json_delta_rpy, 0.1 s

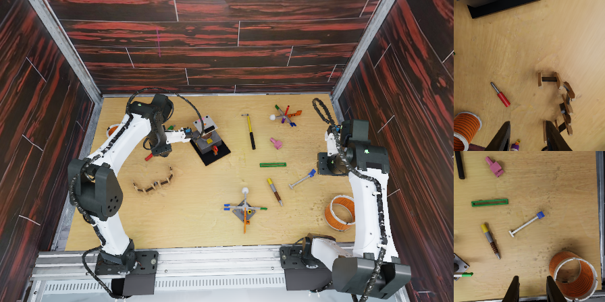R 239 -340 228, 37 -3 -93, -7 -100 0, 26. L 358 194 143, 9 1 -100, -95 -31 -9, 38. Camera -108 -8 936, 50 -3 -86, -3 -100 1

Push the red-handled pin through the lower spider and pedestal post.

{"right": {"grip": 0.28}, "left": {"position": {"x": 3.9, "y": 13.7, "z": -2.5}, "rotation": {"roll": -1.2, "pitch": -0.2, "yaw": 3.8}, "grip": 0.41}}
